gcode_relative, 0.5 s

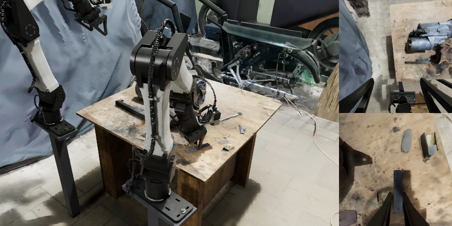R 265 -208 14, 32 -11 -94, -33 -94 0, 22. L 275 323 318, 47 1 -89, -2 -100 -2, 94. Camera -405 -691 602, 64 59 -49, 67 -74 0

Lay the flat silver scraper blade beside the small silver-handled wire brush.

T1 G91 G1 X0.2 Y-0.2 Z0.9 A0.3 B0.0 C0.0 S10.5
